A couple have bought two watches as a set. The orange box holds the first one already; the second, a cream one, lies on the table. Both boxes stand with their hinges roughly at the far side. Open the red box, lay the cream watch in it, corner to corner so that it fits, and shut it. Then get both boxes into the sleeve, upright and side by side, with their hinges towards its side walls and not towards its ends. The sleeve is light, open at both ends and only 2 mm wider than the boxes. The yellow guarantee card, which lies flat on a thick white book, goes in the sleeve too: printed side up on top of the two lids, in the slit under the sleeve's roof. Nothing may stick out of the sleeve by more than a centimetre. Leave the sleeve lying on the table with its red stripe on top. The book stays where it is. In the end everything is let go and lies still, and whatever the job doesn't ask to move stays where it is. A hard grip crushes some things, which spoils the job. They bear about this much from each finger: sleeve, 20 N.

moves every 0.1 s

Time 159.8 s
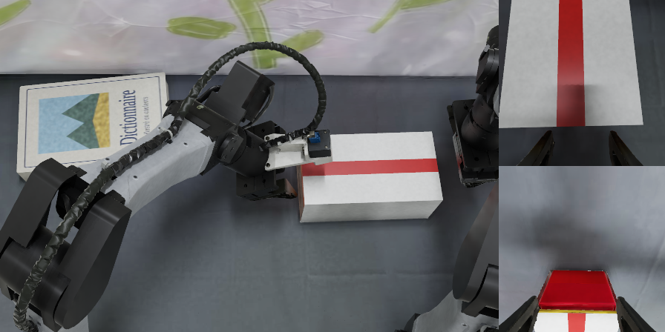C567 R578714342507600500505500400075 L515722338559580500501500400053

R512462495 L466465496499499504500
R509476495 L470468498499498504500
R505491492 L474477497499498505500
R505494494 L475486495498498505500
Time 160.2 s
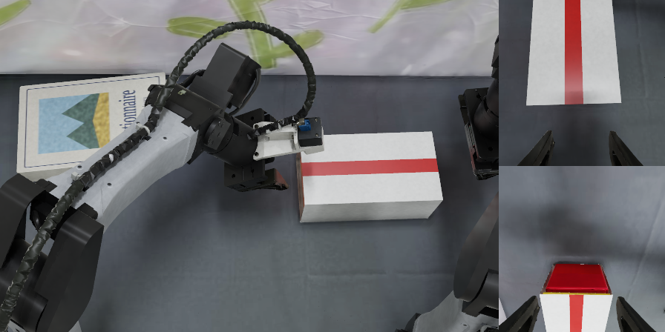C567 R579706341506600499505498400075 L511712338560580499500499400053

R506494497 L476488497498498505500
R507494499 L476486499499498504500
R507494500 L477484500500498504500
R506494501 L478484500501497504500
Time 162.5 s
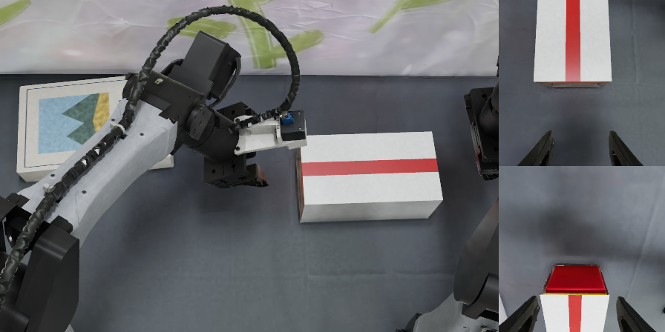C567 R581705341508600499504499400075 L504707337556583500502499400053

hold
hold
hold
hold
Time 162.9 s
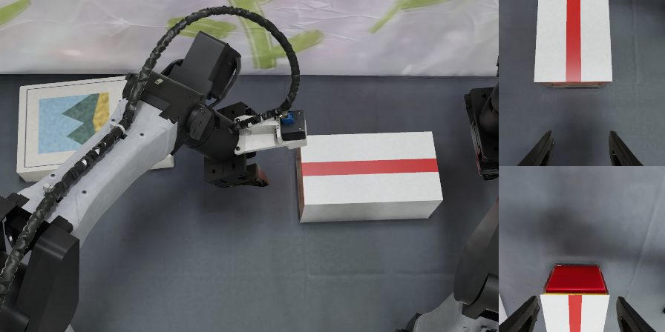C567 R581705341508600499504499400075 L504707337557582500502499400053

hold
hold
hold
hold
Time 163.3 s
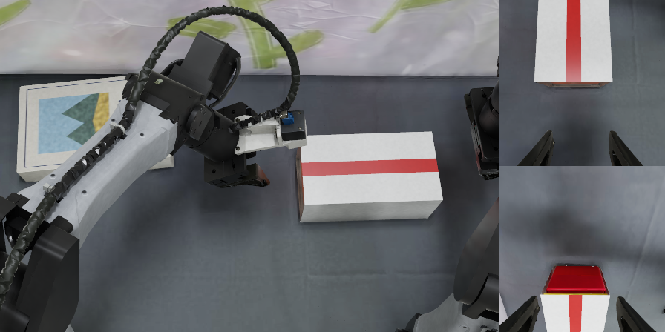C567 R581705341508600499504499400075 L504707337557582500502499400053

done
